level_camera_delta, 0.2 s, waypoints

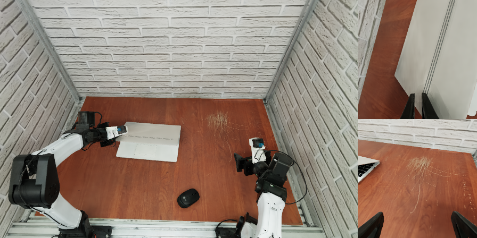R 269 748 414, -22 43 88, 97 1 24, 88. L -298 792 550, 48 69 54, 21 51 -84, 10. Camera 900, -1 78 63, 100 2 0

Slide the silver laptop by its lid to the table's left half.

R500500500500500500500 L513531479472487491499
